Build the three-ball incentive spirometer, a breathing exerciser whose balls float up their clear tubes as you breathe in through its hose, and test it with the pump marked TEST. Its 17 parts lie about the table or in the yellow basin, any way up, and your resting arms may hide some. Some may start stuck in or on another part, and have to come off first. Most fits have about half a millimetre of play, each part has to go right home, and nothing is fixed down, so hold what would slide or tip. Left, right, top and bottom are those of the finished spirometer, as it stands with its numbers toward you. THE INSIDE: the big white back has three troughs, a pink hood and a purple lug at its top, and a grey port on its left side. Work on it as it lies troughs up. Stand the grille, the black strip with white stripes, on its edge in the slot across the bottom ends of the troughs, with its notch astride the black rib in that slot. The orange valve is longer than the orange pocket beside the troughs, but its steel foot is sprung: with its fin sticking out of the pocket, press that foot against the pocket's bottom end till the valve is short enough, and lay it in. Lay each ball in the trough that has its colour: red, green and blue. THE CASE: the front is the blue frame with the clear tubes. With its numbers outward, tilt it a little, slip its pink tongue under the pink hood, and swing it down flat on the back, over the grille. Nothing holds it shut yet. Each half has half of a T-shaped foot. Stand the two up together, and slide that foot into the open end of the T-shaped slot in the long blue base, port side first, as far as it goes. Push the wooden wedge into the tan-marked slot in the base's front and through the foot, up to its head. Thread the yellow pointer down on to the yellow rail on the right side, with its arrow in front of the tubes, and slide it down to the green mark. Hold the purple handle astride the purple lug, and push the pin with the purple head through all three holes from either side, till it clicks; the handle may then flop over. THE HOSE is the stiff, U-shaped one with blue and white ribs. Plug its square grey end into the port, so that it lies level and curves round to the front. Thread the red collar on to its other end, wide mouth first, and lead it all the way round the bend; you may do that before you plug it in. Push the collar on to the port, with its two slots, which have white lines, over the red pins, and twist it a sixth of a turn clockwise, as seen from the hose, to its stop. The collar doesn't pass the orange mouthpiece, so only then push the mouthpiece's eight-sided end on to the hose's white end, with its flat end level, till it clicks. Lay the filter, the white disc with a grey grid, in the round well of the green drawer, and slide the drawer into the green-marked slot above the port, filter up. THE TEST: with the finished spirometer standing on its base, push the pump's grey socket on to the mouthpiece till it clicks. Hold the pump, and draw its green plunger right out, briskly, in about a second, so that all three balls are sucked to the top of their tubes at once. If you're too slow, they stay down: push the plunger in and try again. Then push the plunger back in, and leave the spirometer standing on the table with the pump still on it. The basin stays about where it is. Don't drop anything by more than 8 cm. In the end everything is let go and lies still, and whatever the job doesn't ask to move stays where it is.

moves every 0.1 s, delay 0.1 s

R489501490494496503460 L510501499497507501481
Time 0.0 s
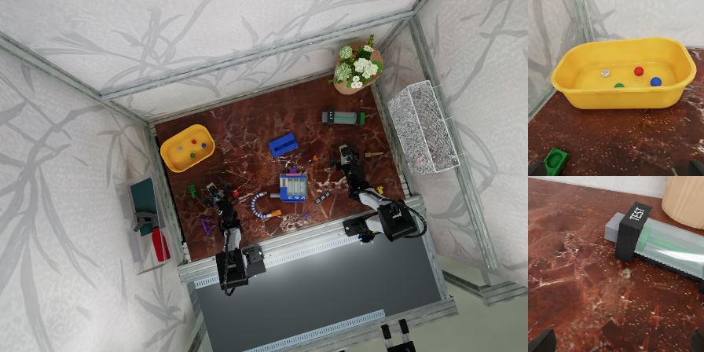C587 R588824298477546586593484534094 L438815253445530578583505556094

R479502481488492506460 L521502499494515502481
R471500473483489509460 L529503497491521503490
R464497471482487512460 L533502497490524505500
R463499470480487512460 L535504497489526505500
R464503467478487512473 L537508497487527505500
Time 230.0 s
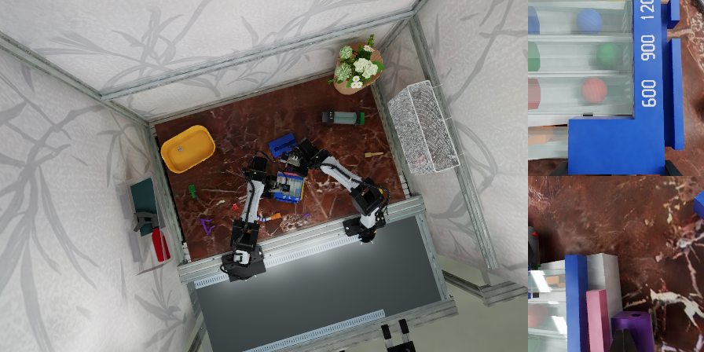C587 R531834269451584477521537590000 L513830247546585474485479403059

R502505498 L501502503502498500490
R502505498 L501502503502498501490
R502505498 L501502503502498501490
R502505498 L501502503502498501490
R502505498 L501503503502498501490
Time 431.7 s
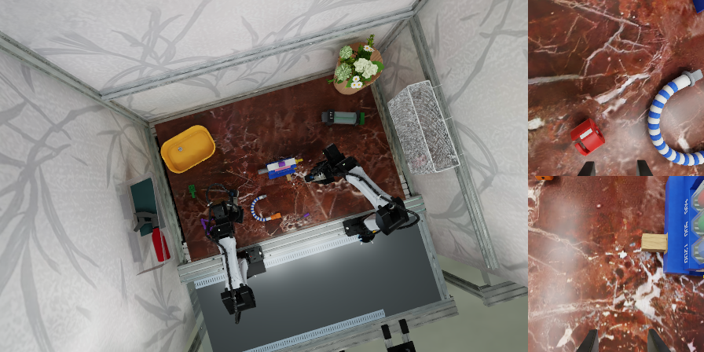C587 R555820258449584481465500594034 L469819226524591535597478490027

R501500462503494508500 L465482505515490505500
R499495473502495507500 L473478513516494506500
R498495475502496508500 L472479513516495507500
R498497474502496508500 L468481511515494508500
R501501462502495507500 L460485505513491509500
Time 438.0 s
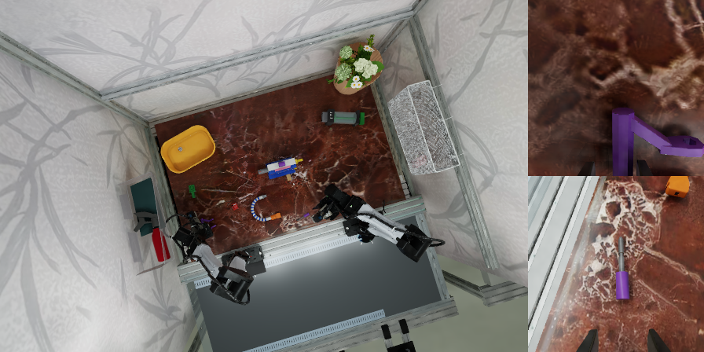C587 R561829218444579474449492586034 L426838200494596527589493545027

L506506498
L506506498
L505505498
L503503499
L501502499
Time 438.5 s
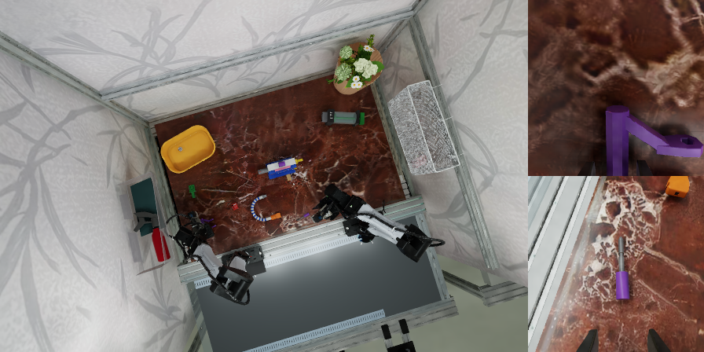C587 R561829218444579474449492586034 L428839199495596527589492545027

hold
hold
L501500500500500501479
L501500500500500501479
L500500500500500500490
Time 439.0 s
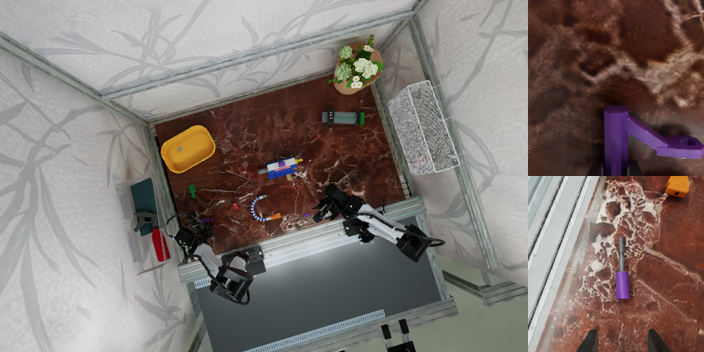C587 R561829218444579474449492586034 L428840199495596527589492545015

L500500500500500500493
L500500499500500500494
L500500500500500500494
hold
hold
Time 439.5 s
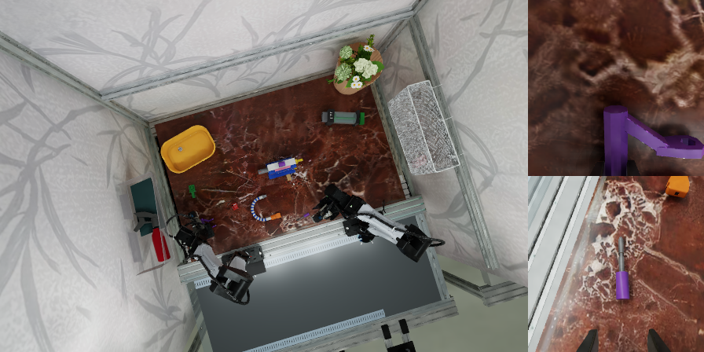C587 R561829218444579474449492586034 L428840199495596527589492545013

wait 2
R496506498500499500500
R490511496
R486515494500498501500
R484514496
R485509501502500503500
R485506503502501503500
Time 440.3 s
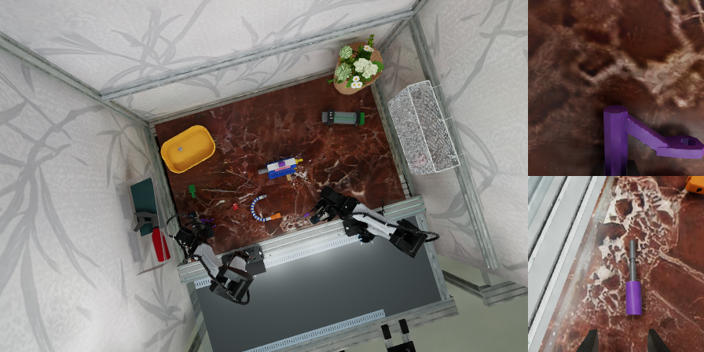C587 R559835215447579471446495584034 L428840199495596527589492545013

R486505503502501503500
R489504502
R491504501
R492504501
R493504501
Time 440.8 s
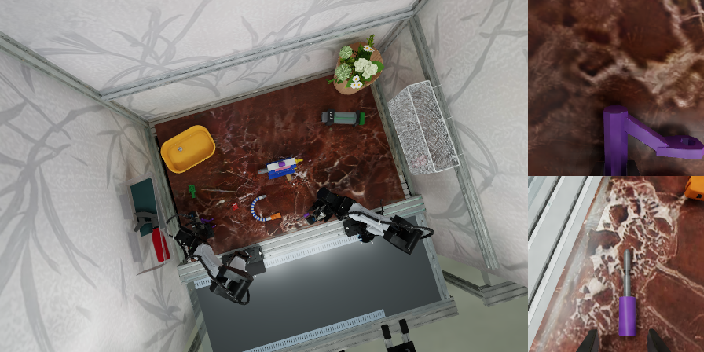C587 R556837214445578470446494584034 L428840199495596527589492545013

R494505502
R493506502
R494505502
R495503502
R496501503
